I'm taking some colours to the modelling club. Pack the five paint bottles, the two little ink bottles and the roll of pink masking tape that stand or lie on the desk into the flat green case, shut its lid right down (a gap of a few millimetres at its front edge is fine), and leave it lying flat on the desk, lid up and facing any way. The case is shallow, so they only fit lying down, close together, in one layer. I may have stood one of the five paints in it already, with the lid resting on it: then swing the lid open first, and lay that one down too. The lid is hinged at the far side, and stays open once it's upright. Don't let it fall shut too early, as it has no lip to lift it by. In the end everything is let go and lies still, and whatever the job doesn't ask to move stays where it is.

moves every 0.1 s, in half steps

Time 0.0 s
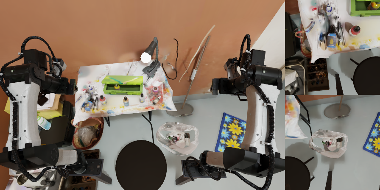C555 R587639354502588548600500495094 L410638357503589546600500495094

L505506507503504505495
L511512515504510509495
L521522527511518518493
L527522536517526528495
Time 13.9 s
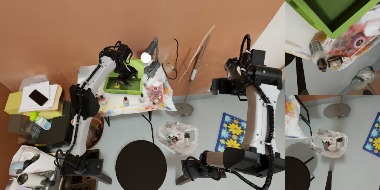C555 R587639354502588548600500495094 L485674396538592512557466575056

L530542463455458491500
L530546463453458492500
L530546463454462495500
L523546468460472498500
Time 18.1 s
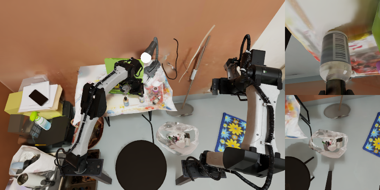C555 R587639354502588548600500495094 L498696388542590492519499598022

L496500499500500502487
L496500499500500502493
L498500500500500500493
L498480498502500502493
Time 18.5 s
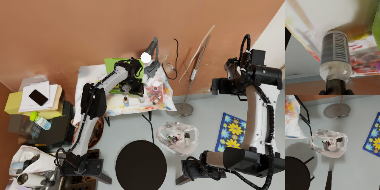C555 R587639354502588548600500495094 L498696388542590492519499598022

L496460497
L489432496509510508490
L483404494516518511490
L477410491523528517490
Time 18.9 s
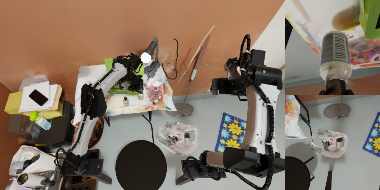C555 R587639354502588548600500495094 L497687389540592497522493597022

L471434484523534525490
L465458481525538529490
L466458487529540530490
L466458495533540529490
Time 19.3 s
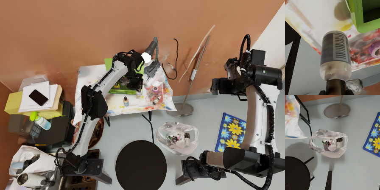C555 R587639354502588548600500495094 L494683388528596501538488592022

L467448501537542528490
L468438506540542524490
L468432508542542525490
L471432512544542523490
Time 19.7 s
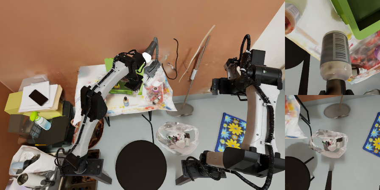C555 R587639354502588548600500495094 L490682387515598509556484581022

L476436520547542522490
L482444527547544522490
L485448534549542522490
L490450541551542521490
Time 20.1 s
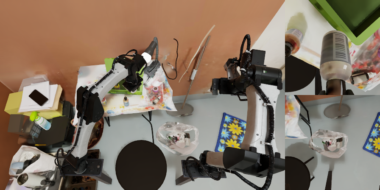C555 R587639354502588548600500495094 L486682387506598520573482566022

L489452543551542521490
L494450550553544519490
L497448555555544519490
L501452557556542517490
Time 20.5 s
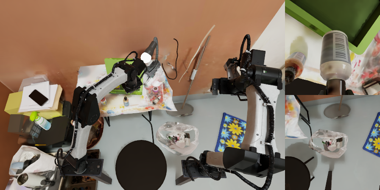C555 R587639354502588548600500495094 L483685390500594533586484547022

L502452560556542517490
L505454564556542517490
L509454567558542518490
L512454570558542518490
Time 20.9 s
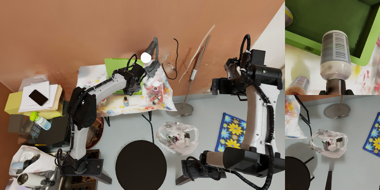C555 R587639354502588548600500495094 L482689393498590544595488529022

L514454572560542516490
L519456577560542516490
L521458580562542515490
L523458580557534510490
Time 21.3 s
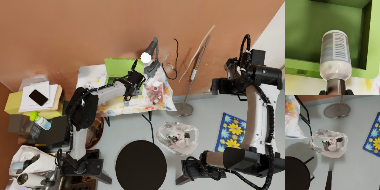C555 R587639354502588548600500495094 L482698398500581559600497505022

L521458578552526506490
L520456571544518503490
L516460560536512501490
L510474551529508500490
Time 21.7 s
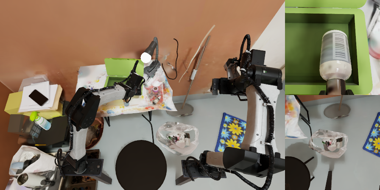C555 R587639354502588548600500495094 L484697403505573568600499493021

L505486544522504500490
L502494541518500500490
L500498539515500499490
L501492535515498499490
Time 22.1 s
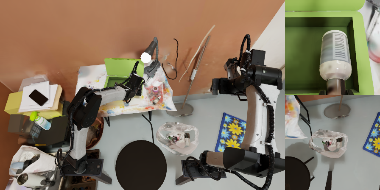C555 R587639354502588548600500495094 L485699404506571570600500492021

L501492535515498499490
L501492535515498499490
L501494533515498499490
L500490531515498499490
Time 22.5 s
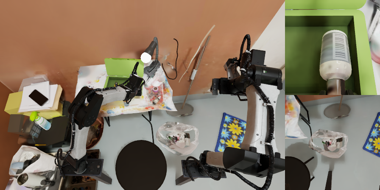C555 R587639354502588548600500495094 L485701405506571570600499492021

L500484531515498499490
L500480531515498499490
L500480531515498499490
L498480530513498498490
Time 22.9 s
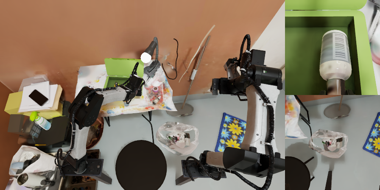C555 R587639354502588548600500495094 L485702405506570571600499492021

L499482526513498498490
L500482520509500498490
L505484515507500497490
L507488507
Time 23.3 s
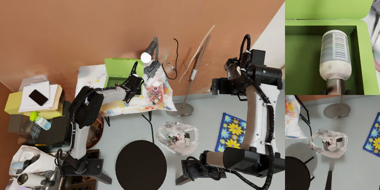C555 R587639354502588548600500495094 L484701408506567574600500492021

L507490506
L505490503
L505492503
L504494503
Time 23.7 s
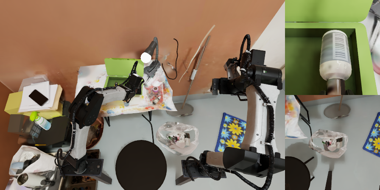C555 R587639354502588548600500495094 L484700409506567574600499492021

L502496500
hold
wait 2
L507510504
L514522509
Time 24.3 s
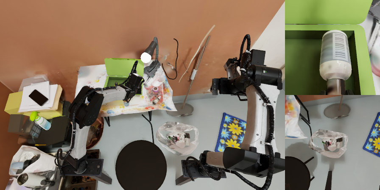C555 R587639354502588548600500495094 L485700410506566575600499492021

L520530512
L520534512
L519524508
L521512506
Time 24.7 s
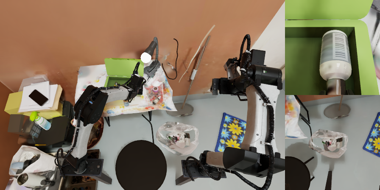C555 R587639354502588548600500495094 L486705411505568573600500492021

L518506504
L514508501
L509508498
L507508497
